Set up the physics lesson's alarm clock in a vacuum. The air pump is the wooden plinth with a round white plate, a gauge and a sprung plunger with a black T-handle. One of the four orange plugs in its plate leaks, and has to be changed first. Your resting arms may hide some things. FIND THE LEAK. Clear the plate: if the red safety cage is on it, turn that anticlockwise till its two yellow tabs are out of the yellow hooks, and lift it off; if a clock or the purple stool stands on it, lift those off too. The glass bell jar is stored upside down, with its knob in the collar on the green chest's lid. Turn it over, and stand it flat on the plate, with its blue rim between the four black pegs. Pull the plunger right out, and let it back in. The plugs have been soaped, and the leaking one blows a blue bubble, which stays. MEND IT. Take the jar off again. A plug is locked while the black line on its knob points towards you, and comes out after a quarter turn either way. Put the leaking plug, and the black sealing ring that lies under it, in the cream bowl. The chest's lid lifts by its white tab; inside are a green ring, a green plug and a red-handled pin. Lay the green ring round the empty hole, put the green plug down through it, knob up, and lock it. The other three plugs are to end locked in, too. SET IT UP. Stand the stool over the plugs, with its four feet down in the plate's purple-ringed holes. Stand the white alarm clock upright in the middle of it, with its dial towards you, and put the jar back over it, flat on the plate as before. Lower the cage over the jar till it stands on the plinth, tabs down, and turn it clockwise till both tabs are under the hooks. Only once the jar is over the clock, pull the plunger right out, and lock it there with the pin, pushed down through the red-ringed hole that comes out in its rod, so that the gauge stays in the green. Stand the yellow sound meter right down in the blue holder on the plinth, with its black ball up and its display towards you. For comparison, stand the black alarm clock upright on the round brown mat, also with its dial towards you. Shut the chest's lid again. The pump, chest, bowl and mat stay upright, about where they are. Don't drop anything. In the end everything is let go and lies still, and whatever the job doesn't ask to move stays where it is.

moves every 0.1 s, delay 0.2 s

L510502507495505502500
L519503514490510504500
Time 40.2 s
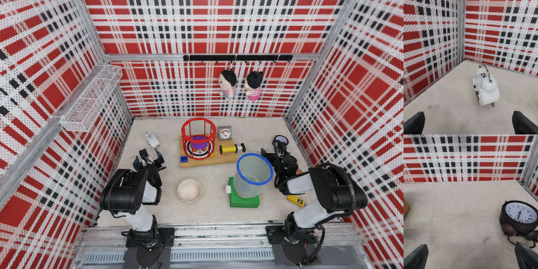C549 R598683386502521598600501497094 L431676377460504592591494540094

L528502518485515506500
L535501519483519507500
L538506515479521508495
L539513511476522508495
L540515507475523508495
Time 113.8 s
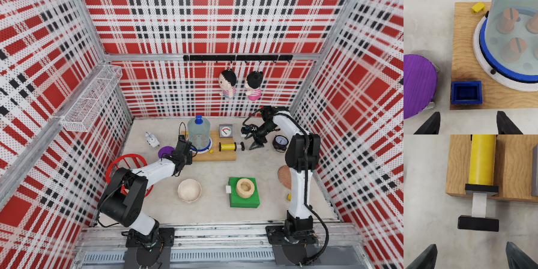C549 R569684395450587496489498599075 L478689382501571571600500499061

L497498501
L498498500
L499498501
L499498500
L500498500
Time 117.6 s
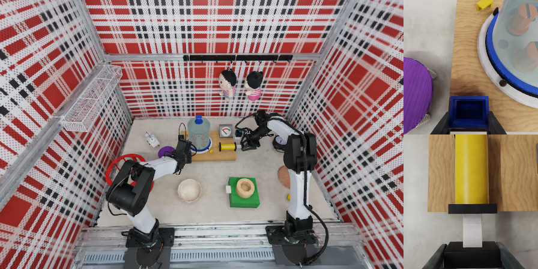C549 R563692397450586500498498600052 L477694386499571570600499502038

R501502500499500500488 L500501506
L500501506
L500501506
L500501506
L500500506
L500501506
L500501506
L500501506
L500501506
L500501506
L500501506
L500501506
L500501506
L500501506
L500501506
L500501506
L500501506
L500500506
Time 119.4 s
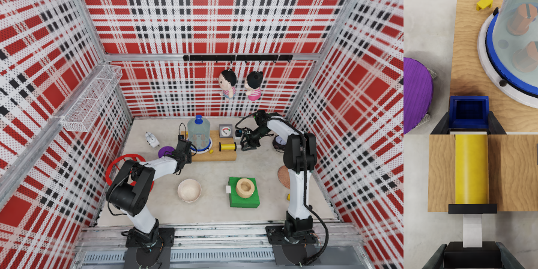C549 R563692397450586500498499600052 L477694386499571570600499502038

L500501506
L500501506
R501501499 L501501502
R501501498500499500490 L502501499
R501501497 L503501496501498501490
R501501496500497500490 L503501492501497501490
R501501495500497500490 L502501490501496501490
R501501494500496500490 L502501487501496501490
R501501493500495500490 L503502484501495501490
R501501493500495500490 L503502480501495500490
R501501491500494500490 L503502478500494500490
R501501491500494500490 L503502476499494500490
R502501491500494500490 L503502476499494499490
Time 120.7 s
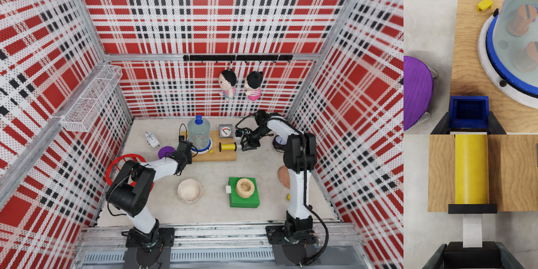C549 R563692396450586499497499600052 L478694385497570571600500504038

R502501490500494499490 L503502475499494499490
R502501490500494499490 L502502475499494499490
R502501490500494499490 L502502475498494499490
R502501490499495499490 L501502477498495499490
R501501491499496499490 L500502480498496499490
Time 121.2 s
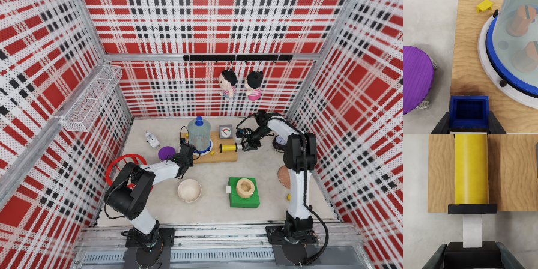C549 R564692396450586498494498600052 L479694382495569572600501507038

R501501491499496499490 L500502482498497499490
R501501492499497499490 L499502484498497499490
R501501492499497499490 L499502484498497499490
R501501492499497499490 L498502486498497499490
R500501494499497499490 L497502490498497499490
